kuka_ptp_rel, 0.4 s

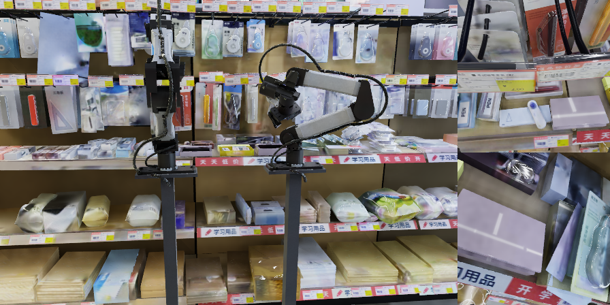R joints 63 24 35 -81 47 30, 143 -223 150, 76 -13 -64, 20 -88 43, 69. L joints 3 36 74 -77 5 7, 152 223 317, 78 -5 -62, -9 -100 -4, 93. Camera -1194 157 329, 97 -12 -22, -12 -99 0

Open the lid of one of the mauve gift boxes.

R: PTP_REL {A1 3.14, A2 8.03, A3 -4.96, A4 4.69, A5 2.80, A6 -2.60}
R: GRIP(60.8)
L: PTP_REL {A1 -11.17, A2 -7.56, A3 -11.06, A4 1.48, A5 -8.00, A6 -4.10}
